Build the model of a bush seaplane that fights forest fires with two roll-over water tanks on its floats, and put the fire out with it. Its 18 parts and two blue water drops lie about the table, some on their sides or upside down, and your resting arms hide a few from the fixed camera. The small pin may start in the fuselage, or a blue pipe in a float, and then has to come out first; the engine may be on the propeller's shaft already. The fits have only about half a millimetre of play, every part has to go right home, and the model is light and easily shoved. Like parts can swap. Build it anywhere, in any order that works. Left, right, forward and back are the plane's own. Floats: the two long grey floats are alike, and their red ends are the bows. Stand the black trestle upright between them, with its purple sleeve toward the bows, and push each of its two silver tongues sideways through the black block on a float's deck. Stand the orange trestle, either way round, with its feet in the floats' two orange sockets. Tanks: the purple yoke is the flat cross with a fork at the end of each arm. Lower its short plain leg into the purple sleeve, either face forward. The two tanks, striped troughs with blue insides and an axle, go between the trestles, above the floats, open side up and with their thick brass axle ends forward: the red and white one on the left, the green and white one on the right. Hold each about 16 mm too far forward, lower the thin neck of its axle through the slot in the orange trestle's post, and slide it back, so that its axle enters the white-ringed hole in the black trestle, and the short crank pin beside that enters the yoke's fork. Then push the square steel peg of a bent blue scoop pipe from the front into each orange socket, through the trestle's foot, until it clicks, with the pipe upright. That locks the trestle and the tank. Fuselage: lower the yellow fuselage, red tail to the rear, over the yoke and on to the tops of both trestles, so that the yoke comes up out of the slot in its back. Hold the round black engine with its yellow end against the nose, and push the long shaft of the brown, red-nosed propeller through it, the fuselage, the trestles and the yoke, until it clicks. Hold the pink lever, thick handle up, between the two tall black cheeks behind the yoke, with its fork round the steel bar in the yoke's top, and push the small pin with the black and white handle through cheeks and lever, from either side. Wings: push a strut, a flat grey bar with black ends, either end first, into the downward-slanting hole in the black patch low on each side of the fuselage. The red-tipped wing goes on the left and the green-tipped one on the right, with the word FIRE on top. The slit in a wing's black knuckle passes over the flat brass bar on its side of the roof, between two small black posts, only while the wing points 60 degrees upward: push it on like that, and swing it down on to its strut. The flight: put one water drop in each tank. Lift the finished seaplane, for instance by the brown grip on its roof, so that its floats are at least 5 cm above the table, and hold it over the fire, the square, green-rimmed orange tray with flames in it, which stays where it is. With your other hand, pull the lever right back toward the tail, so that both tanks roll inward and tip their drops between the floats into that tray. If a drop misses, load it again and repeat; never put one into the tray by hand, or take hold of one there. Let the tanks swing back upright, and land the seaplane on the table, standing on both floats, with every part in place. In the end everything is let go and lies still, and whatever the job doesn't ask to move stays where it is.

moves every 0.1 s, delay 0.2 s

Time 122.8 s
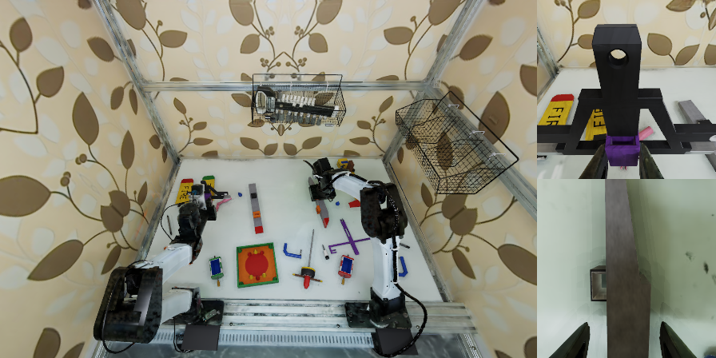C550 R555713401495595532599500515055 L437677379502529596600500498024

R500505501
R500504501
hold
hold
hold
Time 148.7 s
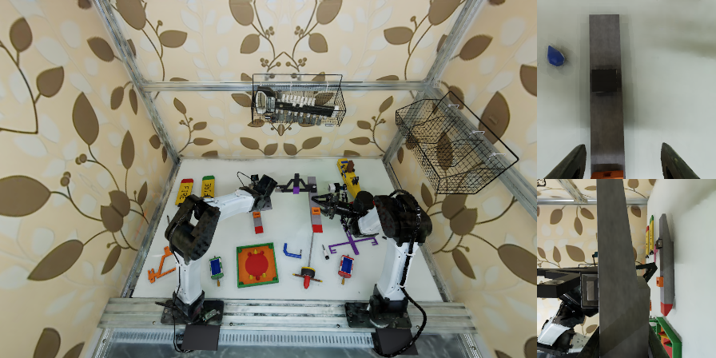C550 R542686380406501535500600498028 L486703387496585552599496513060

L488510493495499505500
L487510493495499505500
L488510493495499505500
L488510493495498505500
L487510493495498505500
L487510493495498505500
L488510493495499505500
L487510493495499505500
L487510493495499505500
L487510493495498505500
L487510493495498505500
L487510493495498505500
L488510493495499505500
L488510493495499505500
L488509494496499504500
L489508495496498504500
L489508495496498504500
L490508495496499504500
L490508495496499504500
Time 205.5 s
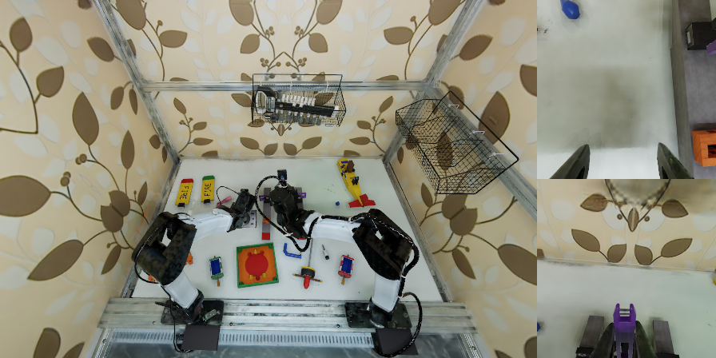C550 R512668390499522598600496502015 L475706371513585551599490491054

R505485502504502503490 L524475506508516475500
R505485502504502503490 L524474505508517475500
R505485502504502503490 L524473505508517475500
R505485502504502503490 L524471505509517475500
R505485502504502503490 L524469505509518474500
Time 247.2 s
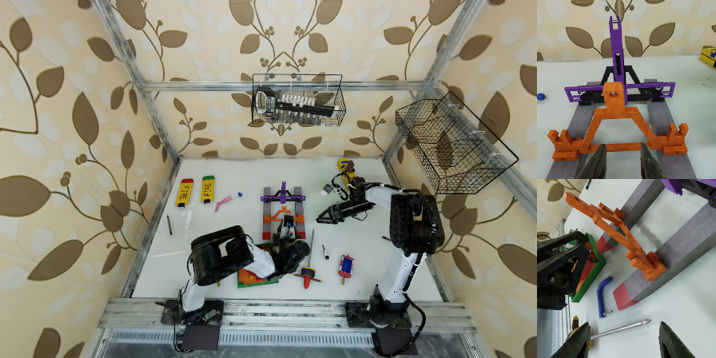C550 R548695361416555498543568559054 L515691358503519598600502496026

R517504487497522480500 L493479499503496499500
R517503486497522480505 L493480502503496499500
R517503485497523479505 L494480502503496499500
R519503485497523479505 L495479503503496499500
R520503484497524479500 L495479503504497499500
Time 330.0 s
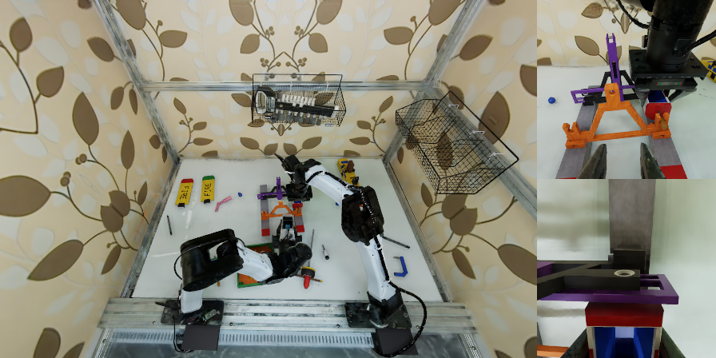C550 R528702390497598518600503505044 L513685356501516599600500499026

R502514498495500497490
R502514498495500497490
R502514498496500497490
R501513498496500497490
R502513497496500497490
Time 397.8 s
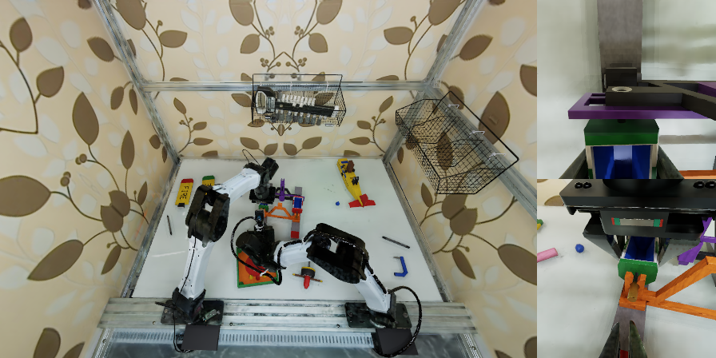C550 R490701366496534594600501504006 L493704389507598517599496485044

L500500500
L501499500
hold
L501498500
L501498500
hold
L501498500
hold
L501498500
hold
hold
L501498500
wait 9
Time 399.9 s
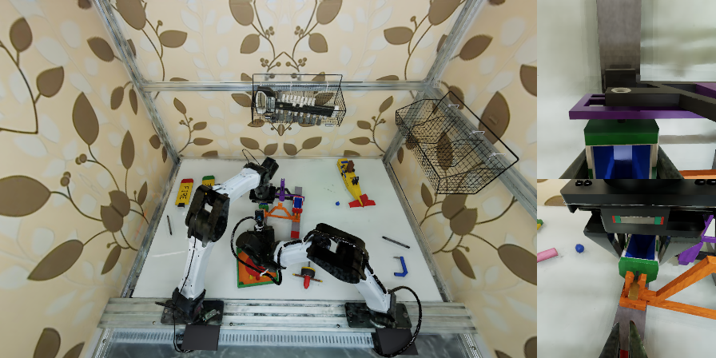C550 R490701366496534594600501504006 L493703389507598518599495485044

hold
L499501500
hold
L500501501501500500490
L500501501
L500501502
L500501502
L500501503
L500501503
L500501504502500500490
L501501504
L501501504
L500501504
L500500504
L500501504
L501501504
L501501504
L500501504
L500501504
L500500504
L500501504
L500501504
L500501504
L500501504
L501501503
L501501502
L502501501501501501490
L501502500
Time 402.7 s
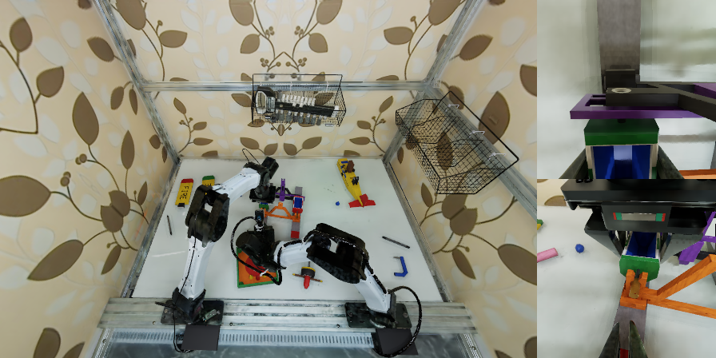C550 R490701366496534594600501504006 L493703390508598518599495485044

L500502500
L499502500500500502490
L499503500
L499503500
L499503500500500503490
L500502501
L499502502
L499502502
L498502502
L497502503
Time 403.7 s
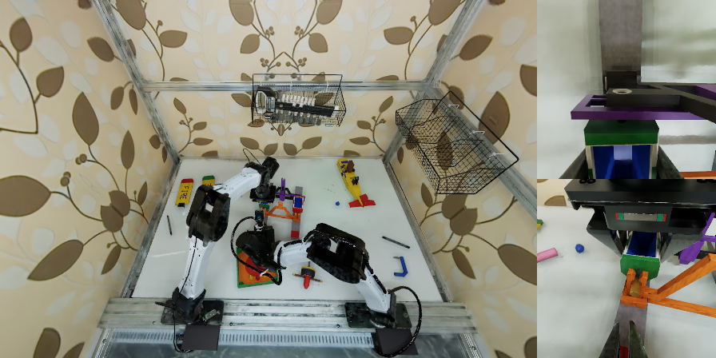C550 R490701366496534594600501504006 L493703390507598518599496485044

L497502503
L497502503
L498502503
L498502503
L498502502
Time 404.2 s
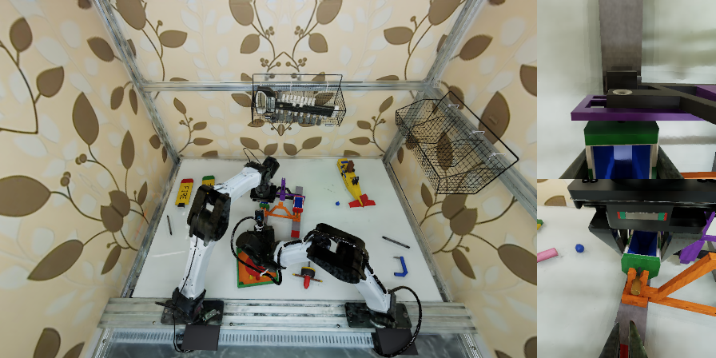C550 R490701366496534594600501504006 L494703391507598518599496485044

L498502501
L498502501
L498502501
L498502501
L498502501
L498502501
L498501501
L498501501
L498501500
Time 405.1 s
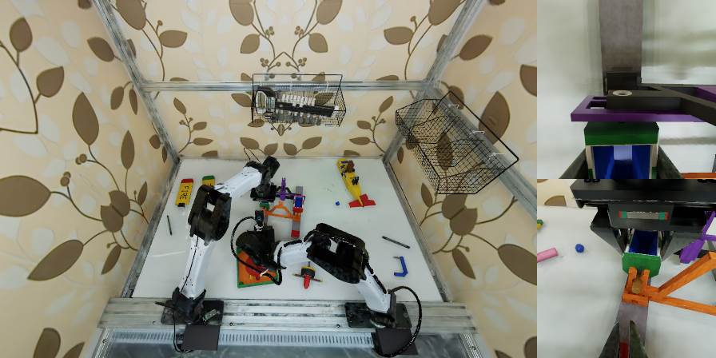C550 R490701366496534594600501504006 L494704391506598518599496485044

L498501500
L498501500
L498501500
L498502500
L499502500
L500502499
L501502499500501501490
L502502499
L501503499
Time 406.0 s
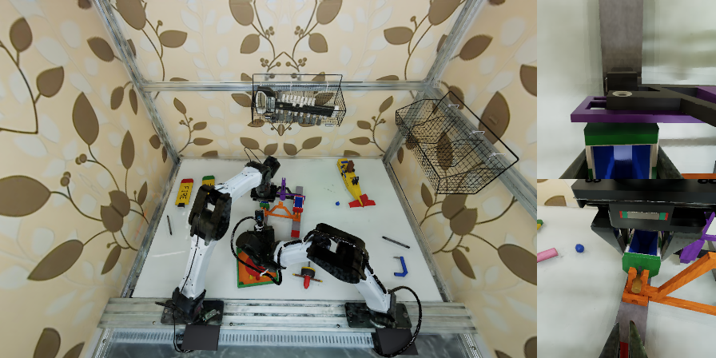C550 R490701366496534594600501504006 L494704391506598519599497484044

L501503500
L501503500
L501503501
L500503502
L499503502
L499503502
L500503501
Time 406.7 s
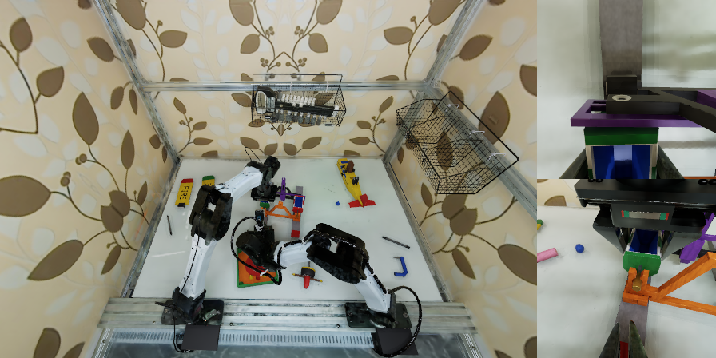C550 R490701366496534594600501504006 L494704392505598519599498484044

L500503501
L501503501
L501503501
L500503501
L500503500
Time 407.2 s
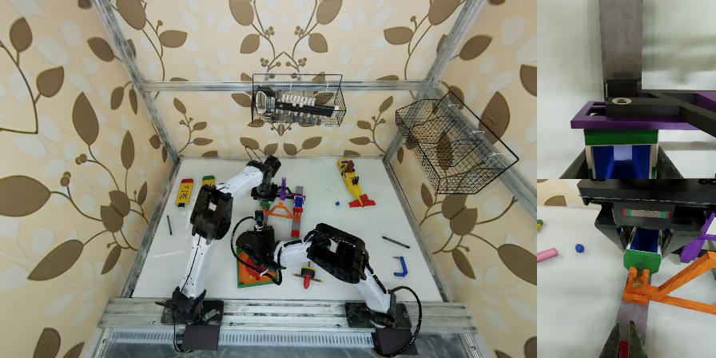C550 R490701366496534594600501504006 L494704393505598519599499483044

L500503500
L500503500
L500503500
L500503500
L500503500
L500503500
L500502500
L500503500
L500502500
L500502499
L500502499
L500503499499500499514
R501500500 L500503499499500499509
R505495496500500499506 L500500498499500500508
R510489492499501498506 L499497495
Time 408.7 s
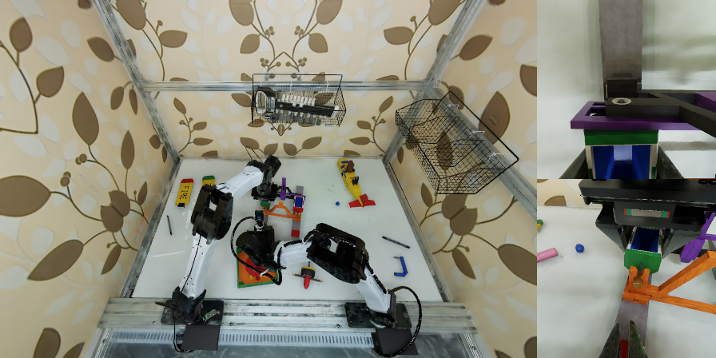C550 R490701366496534594600501504006 L494704393505598519599499483049

R517479486499501498511 L498492492497500500500
R522472481499501498508 L498487489497501501500
R526473480 L498484488496501501500
R534473479499502498500 L497475485496501501500
R542474479498503497500 L497466483497501501500
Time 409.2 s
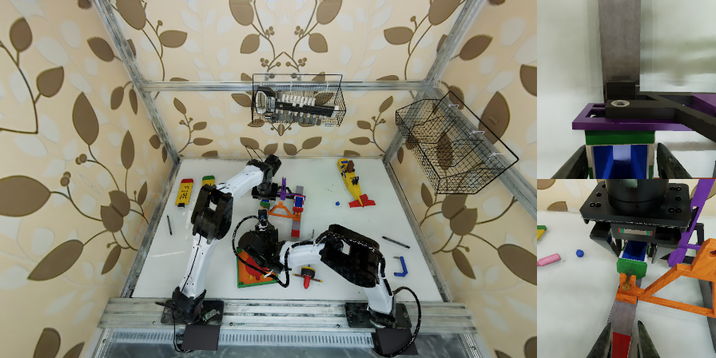C550 R494693362495535594600501504018 L495703393505598520599499483053

R548483490496506497505 L496462482497501500500
R548491502495508498505 L496457482
R544502510494509497500 L496456483
R545513515493510496500 L498460485
R543516517491510497500 L498466486500501499500
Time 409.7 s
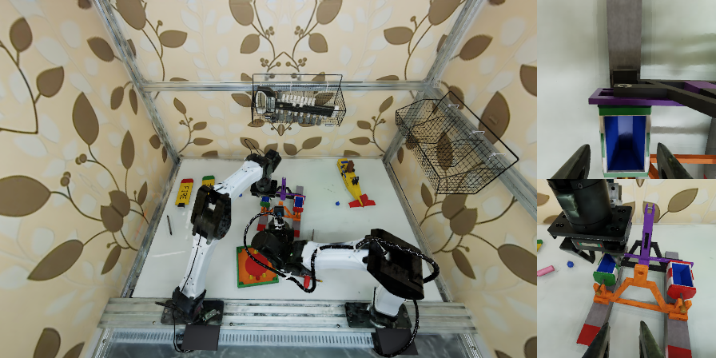C550 R510680358500536593600503498022 L494694392503598518599500483053

R543516517491509499500 L498472487
R532514513492507500500 L498477487
R533513510492507501500 L499478489
R534514509491508501500 L500480490501501498500
R541515510490509501500 L501481491
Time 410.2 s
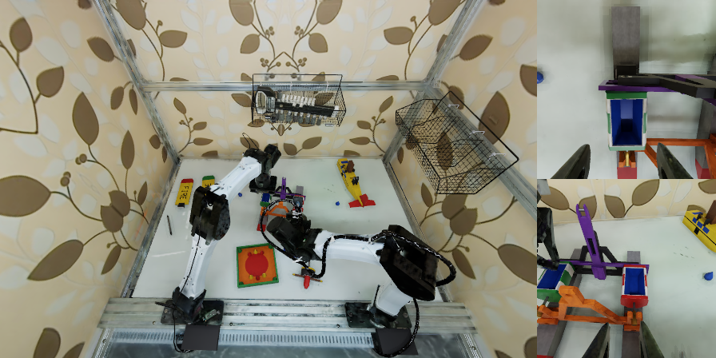C550 R525681364513542590599502485022 L493689391503598517599500484053

R534514508491507501500 L501482491
R534515504491507501500 L501483491
R535516502490508501500 L501483491
R542516503490510502500 L501483491
R535514502491509502500 L501483491
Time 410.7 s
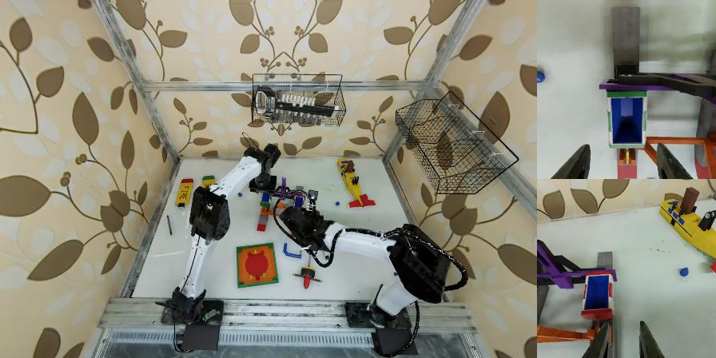C550 R540683368522549584596503473022 L493689391503598518599500484053

R535515498491509502505 L501483491
R537516496490509503505 L501483491
R543517495489511503500 L501486491
R535515495491509503500 L500493492
R533515492491509503500 L499502493
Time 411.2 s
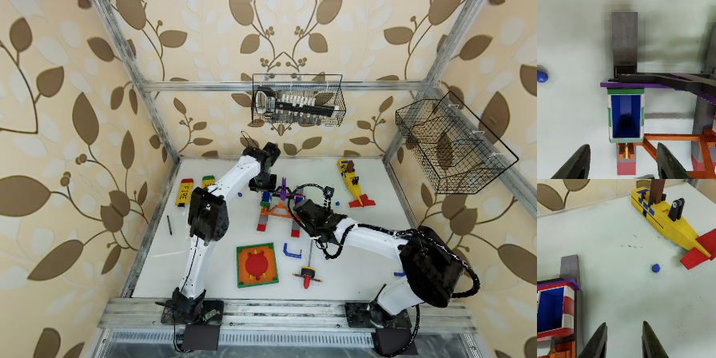C550 R556685370533556576591504458027 L494684391505598521599498483053

R535517489490510504500 L498508495497500501500
R543517488489512505500 L498508495497500501500
R534515489491510504500 L499506496
R532516486491510504500 L499504497
R532517483490511505500 L500504498
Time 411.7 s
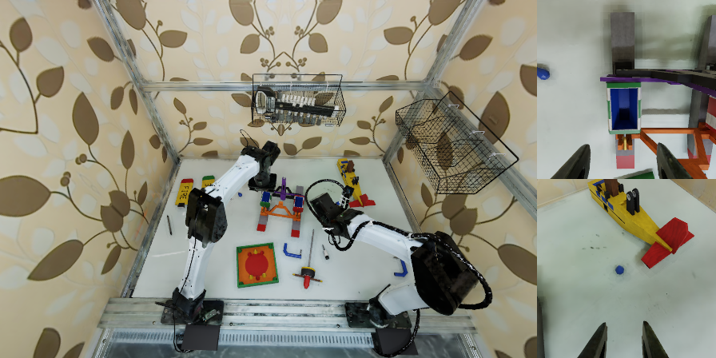C550 R572686368541563566582505444027 L494683390506598520598498483053

R539517480489513506500 L500504498
R543517476489515506505 L499504497
R540517473489515507505 L500504498
R536518472489514507500 L500504498
R534518470489515508500 L500504498
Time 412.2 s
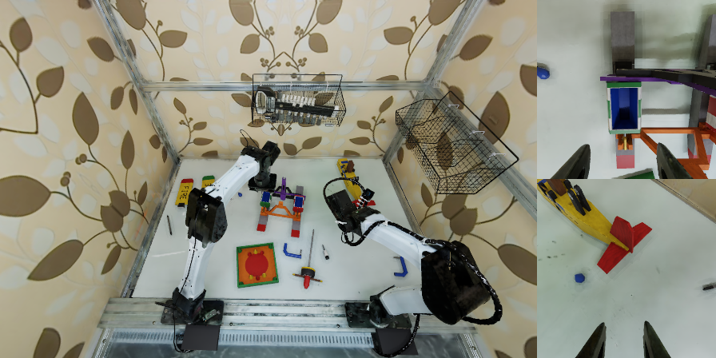C550 R585688363547569555573506431030 L493683390506598520598498483053

R533518467489516508500 L500504498
R528517468490514508500 L500504498
R526517465490515509500 L500504498
R526517462490516510500 L500504498
R521516465490514509500 L500504499
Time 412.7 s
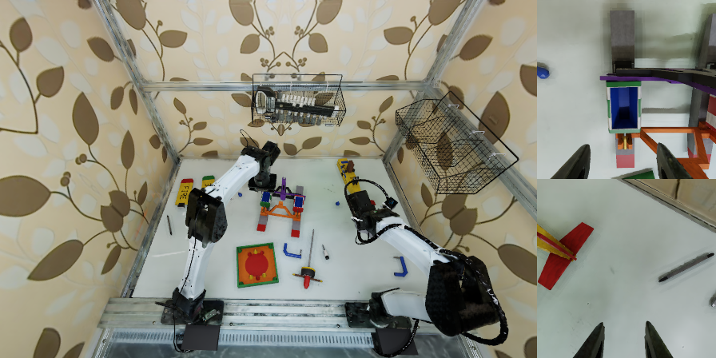C550 R600691353550577539554506416031 L493684389506598519598498483053

R519517462490515510500 L500504499
R518517459490517511500 L500503499
R514516463491515510500 L500504499
R512515460491516510505 L499503499
R510516457491517511505 L500503499
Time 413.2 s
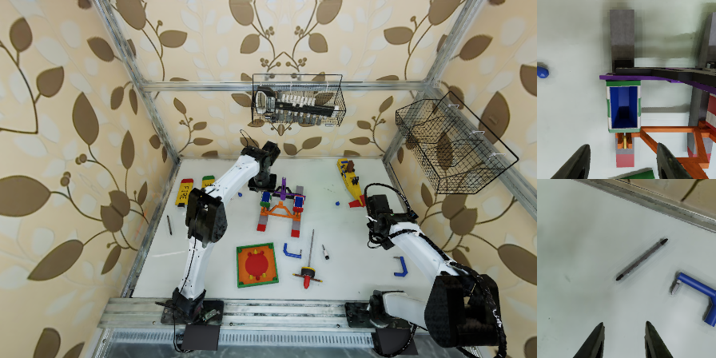C550 R609693342550583525536506407031 L494684389506598519598498483053

R507514463491514510500 L500504499
R506514459492516511500 L500503499
R503514458492517512500 L500504499
R501513464493515511500 L500503499
R499513465493514511500 L500503499
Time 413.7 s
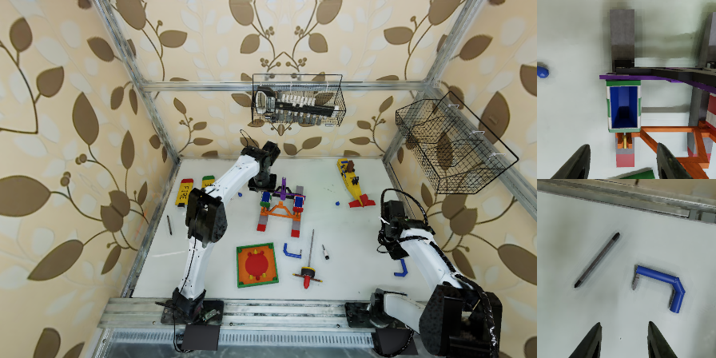C550 R615695330545588512516505401036 L493684389506598519598498483053

R498514468494514511500 L500503499
R498514470494513510500 L500503499
R497517476495510508500 L500503499
R496519482495506507500 L499503500
R497520486496505506500 L500503500
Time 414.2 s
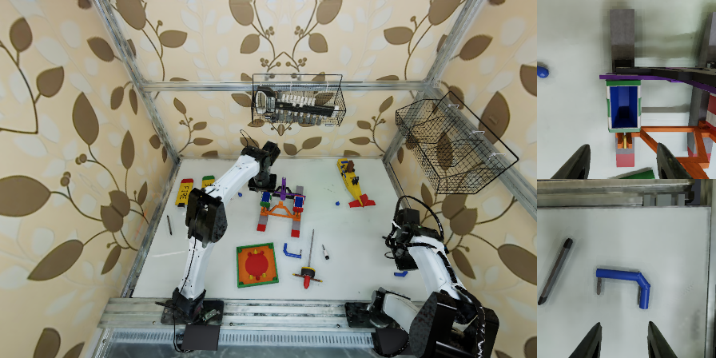C550 R617698320539592502496504400036 L494684389506598519598498483053

R498516491498504505500 L500503500
R499513495499503504500 L499503500
R498512495498502503500 L500503500
R498513495497501503500 L500503500
R497514494496500504500 L500503500
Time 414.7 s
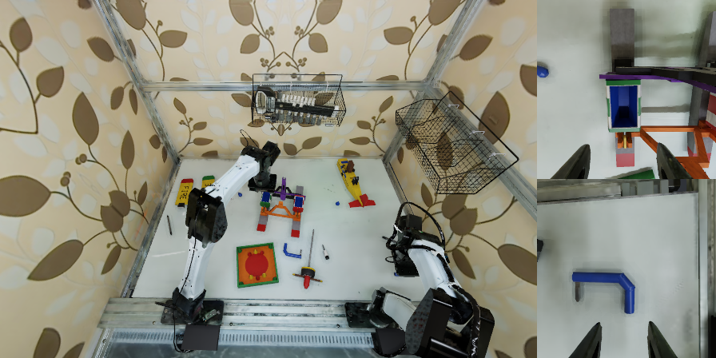C550 R618702316536593498490502401036 L494684389506598519598498483053

R497514494496500504500 L500503500
R497512494496500504500 L499503500
R497510495496500503500 L500503500
R497508496496500503500 L500503500
R496508495496500503500 L499503500
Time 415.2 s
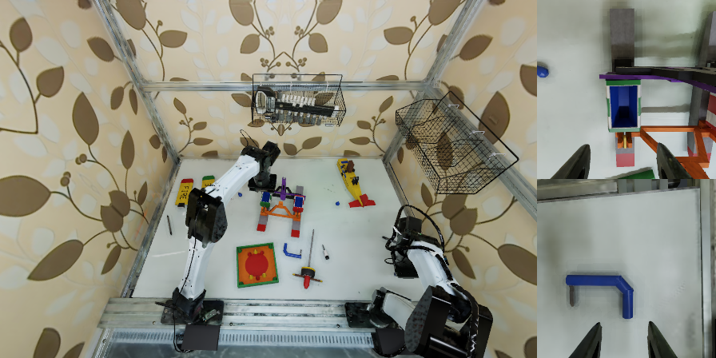C550 R618704315536593498489502401036 L494684389506598519598498483053

R496508495496500504500 L500503500
R496507494496500503500 L500503500
R496507495496500503500 L500503500
R496507495496500504500 L500503500
R497507494496500503500 L500503500
R496507494496500503500 L500503500
R496507495496500503500 L500503500
R496507495496500504500 L500503500
R496507494496500503500 L500503500
R496507495496500503500 L500503500
R496507495496500503500 L500503500
R497507494496500503500 L499503500
R497507494496500503500 L500503500
R496507494496500503500 L500503500
R496507495496500504500
R496507494496500504500
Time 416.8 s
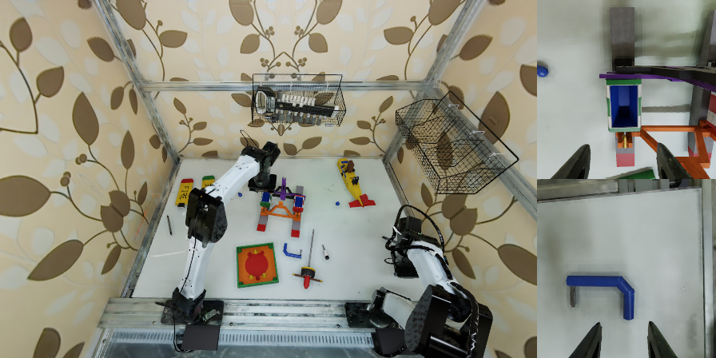C550 R618705315536593498489502401036 L493684389505598519598498483053

R496507494496500503500
R496507495496500503500
R496507495496500504500
R496507494496500503500
R496507495496500503500
R496507495496500503500
R497507494496500503500
R497507494496500503500
R496507494496500503500
R496507495496500504500
R496507494496500504500
R496507494496500503500
R496507495496500503500
R496507495496500504500
R496507494496500504500
R496507495496500503500
R496507495496500503500
R496507495496500503500
R497507494496500503500
R496507494496500503500
R496507494496500504500
R496507494496500504500
R496507494496500503500
R496507495496500503500
R496507495496500503500
R496507494496500503500
R496507494496500503500
R497507494496500503500
R497507494496500503500
R498510497497500503500
R499513500497499503500
R500519500497499503500
R501522500496499504500
R501521499497499504500
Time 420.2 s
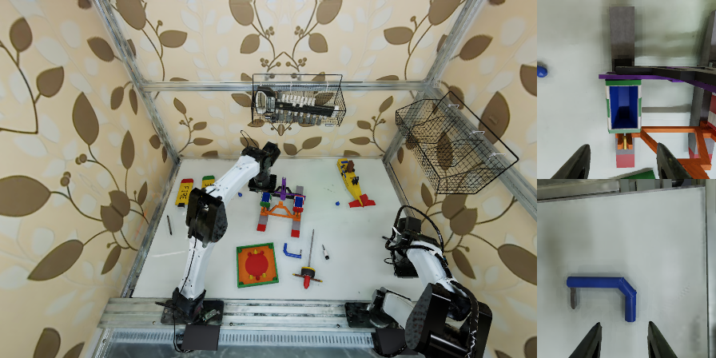C550 R618706316536593498489503401036 L493684389505598519598498483053

R500519499497499503500
R499517498498499503500
R498516497497499503500
R498515496497499503500
R498515495496499504500
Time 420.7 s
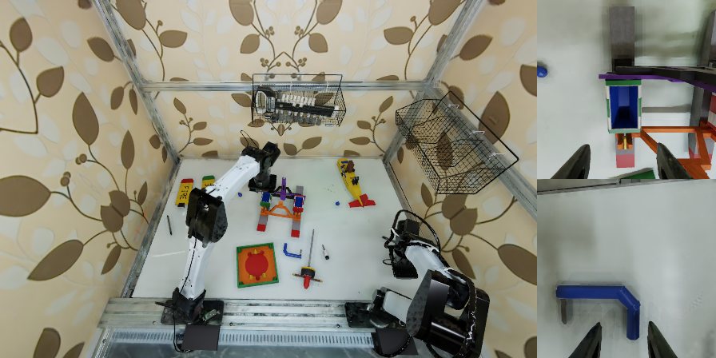C550 R619711316535593497488502401036 L493684389505598519598498483053

R497515493495499504500
R496512493495499504500
R495510494496499504500
R496508494496499504500
R496508494496499504500
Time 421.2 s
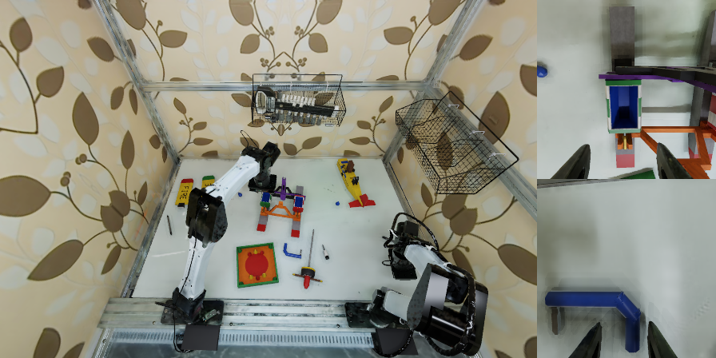C550 R620714316535594497488501401036 L493684389505598519598498483053

R495508494496499504500
R495508494496499504500
R495508493496499504500
R495508493496499504500
R495508493496499504500
R495508493496499504500
R495507494496500504500
R495506494496500504500
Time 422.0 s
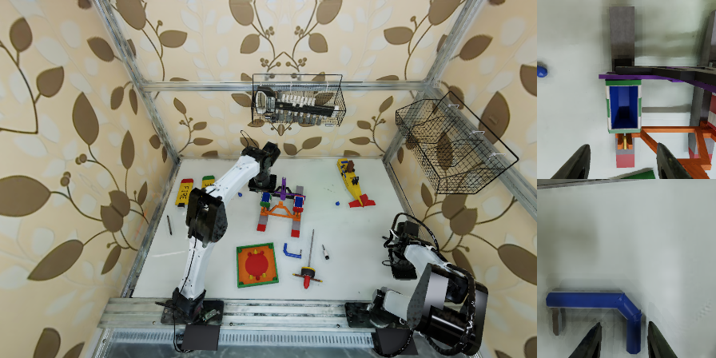C550 R620714316535594497489501401036 L493684389505598519598498483053

R496505495497500503500
R496505496497500503500
R496504496497500503500
R496504496497500503500
R496504496498500503500
R496504496498500503500
R496504496498500503500
R497504496498500502500
R497504496497500502500
R497504496497500502500
R497503496498500502500
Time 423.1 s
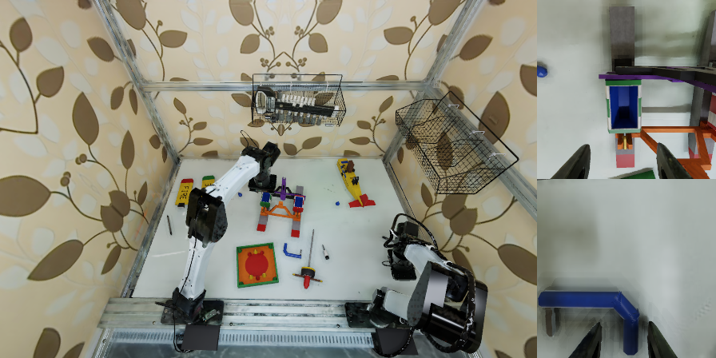C550 R620715316534594496489500401036 L493684389505598519598498483053

R497503496
R498503496
R498503496
R498502497
R498502498
R498502498
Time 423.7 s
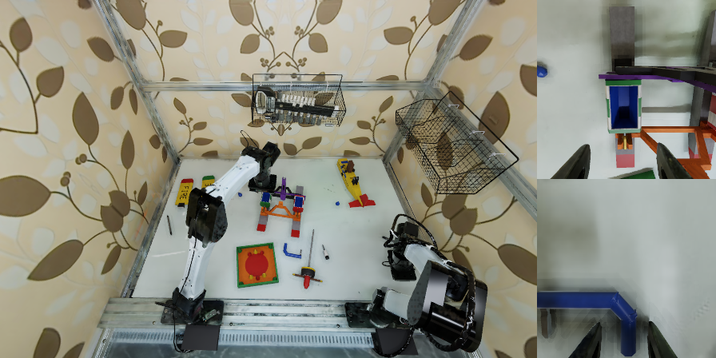C550 R619715315533594495489499401036 L493684389505598519598498483053

R498502498
R498502498
R498502498
R498502498
R498502498
R498501497
R499501498
R499501498
hold
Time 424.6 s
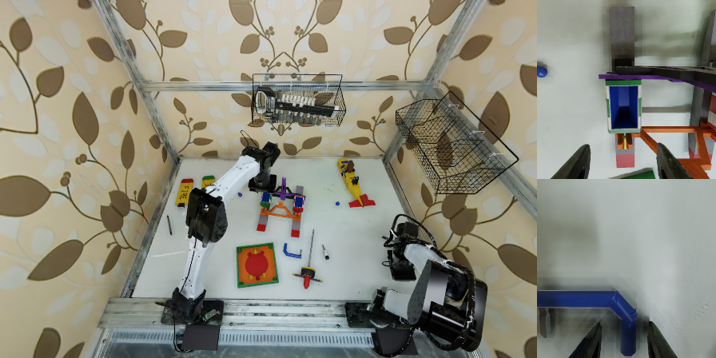C550 R619716315532594495489499401036 L493684389505598519598498483053

R499501498
R499501498
R499501498499500500464
R499501498499500500464
R499501498499500500484
R499501498499500500490
R499501498499500500490
R499501498499500500490
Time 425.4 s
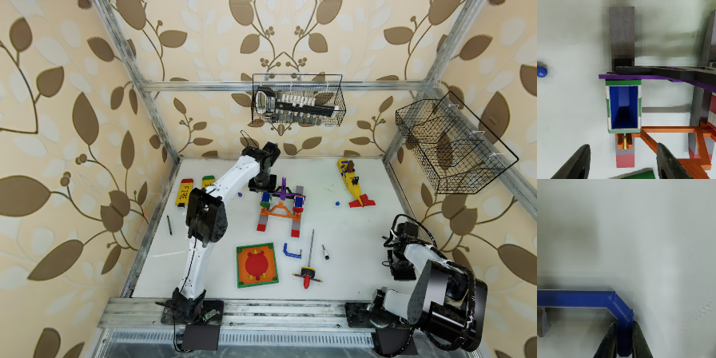C550 R619716316533594496489499401011 L493684389505598519598498483053

R500501498
R500501498
R500501498
R499501498
R499501498
R499501498
R500501498
R500501498
R500501498
R499501498
R499501498
R500501498
R500501498
R499498496498500501490 L499493498500500500493
R497495495497500501490 L499486497501500500493
R496486497498498502490 L503474494505501500495
R496476500498496502490 L508461492511503499500
R496473513502490502490 L515455486519505498500
R497472528506484502490 L517449482525506497500
R493481537508478502490 L516452480529506495500
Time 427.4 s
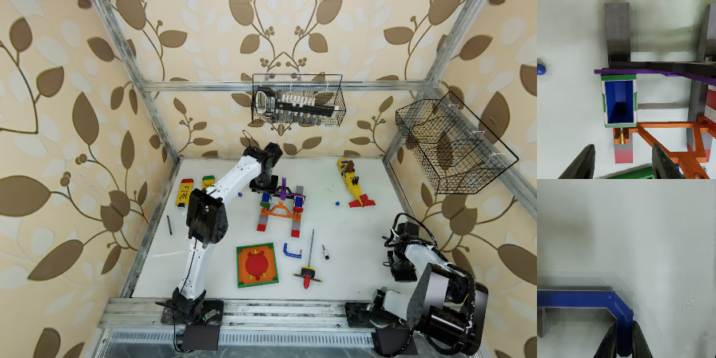C550 R618713314531595493490496401011 L495682386505598520598499480045

R491486541509475503490 L517456484532505494500
R490489544510474503490 L512462484532503492500
R490489547512473502490 L511463484533502491500
R490488551513473501490 L507464482533501488500
R488487551514472501490 L505463480533500486500
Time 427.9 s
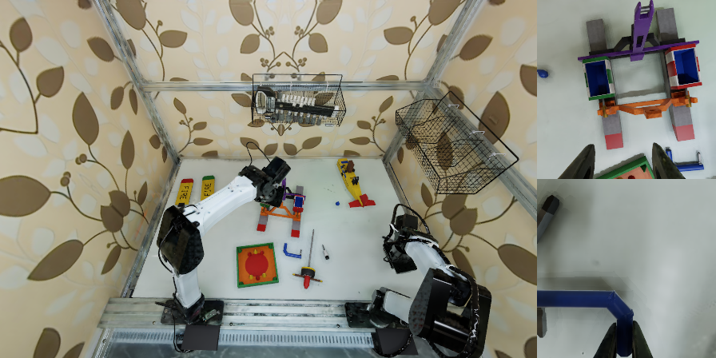C550 R615709323526596505516501401011 L501673371511589544594504467045

R488485552514472500490 L500466478532499483495
R487484552515472500490 L497468477532499482495
R491484542513480500490 L498471490525497484500
R490483542514480499490 L496473490523497483500
R488482543514479499490 L494476487523497481500
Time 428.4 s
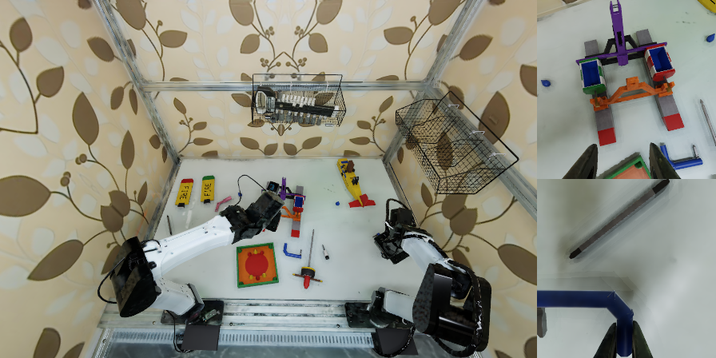C550 R609709336519596521546510412011 L499670355525571566592504461041

R490483539513482499490 L490481487519497484500
R488481541514480499490 L491485485519497483495
R486480543515478499490 L492488487519497480495
R482478546516476498490 L491507489516497483494
R481477546517476498490 L495513495513497485500
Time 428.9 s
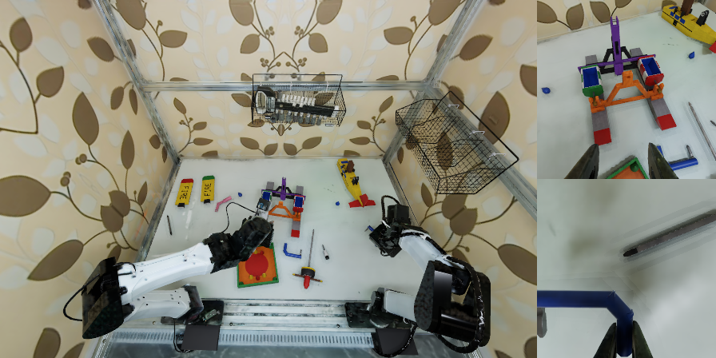C550 R605708343512594531564516425011 L496671347534553577591500460038

R485477541515480498490 L501505504511496486500
R484476541516479498490 L505505512509497488500
R481475543517477498490 L508507518507497489500
R476473544519474498490 L508505521506497492500
R474471545520473497490 L507499520505498493500
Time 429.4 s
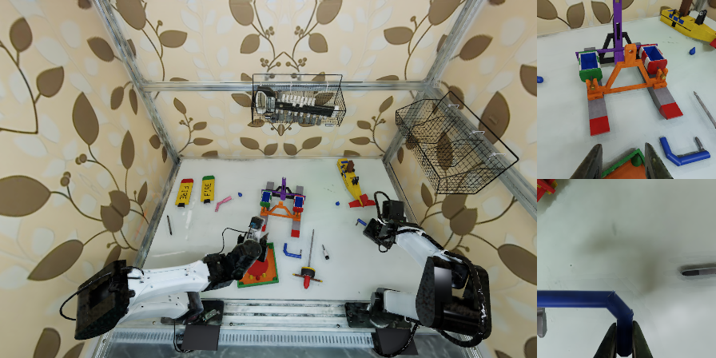C550 R599706352504591541581521445011 L493684343537545581591497460033

R473469545520473497490 L507487515506499492500
R472468545521473497490 L506483510505500492500
R471467543521473497490 L504484506505500494500
R469467541522472497490 L503487505504500495500
R468466540522472496490 L502488505504500496500
